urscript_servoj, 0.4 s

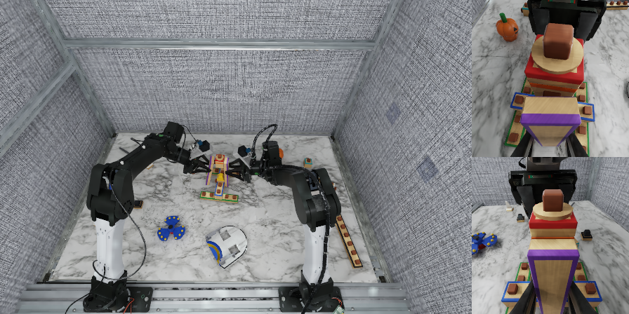R joints 14 119 71 18 -66 -28, 429 -38 126, 12 97 -21, 99 -12 -1, 31. L joints -16 125 104 -47 50 62, 436 45 131, 2 -80 -59, -100 -3 1, 31. Camera -128 -60 869, 64 -1 -77, 0 -100 1
servoj([0.2441, 2.0770, 1.2431, 0.3090, -1.1564, -0.4827]) # right
rq_move(171) # right
servoj([-0.2707, 2.1813, 1.8211, -0.8234, 0.8801, 1.0837]) # left
rq_move(170) # left

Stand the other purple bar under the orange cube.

servoj([0.2646, 2.0884, 1.2271, 0.2863, -1.1486, -0.4963]) # right
rq_move(255) # right
servoj([-0.2725, 2.3367, 2.0434, -1.0366, 0.9913, 1.2889]) # left
rq_move(255) # left
